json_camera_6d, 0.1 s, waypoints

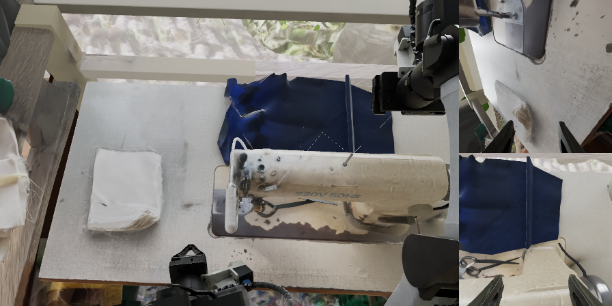R 303 -88 654, 10 12 99, 99 3 -11, 69. L -75 214 719, -6 -29 95, 8 95 29, 48. Camera 822, 0 -42 -91
{"right": {"position": [0.303, -0.088, 0.654], "rotation": [0.038, -0.992, 0.119, 0.994, 0.025, -0.106], "gripper": 0.069}, "left": {"position": [-0.075, 0.214, 0.719], "rotation": [0.995, -0.094, 0.035, 0.080, 0.952, 0.295], "gripper": 0.048}}

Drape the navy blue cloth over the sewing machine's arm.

{"right": {"position": [0.300, -0.099, 0.686], "rotation": [0.046, -0.992, 0.116, 0.993, 0.032, -0.114], "gripper": 0.069}, "left": {"position": [-0.104, 0.211, 0.717], "rotation": [0.996, -0.077, 0.054, 0.058, 0.957, 0.285], "gripper": 0.048}}
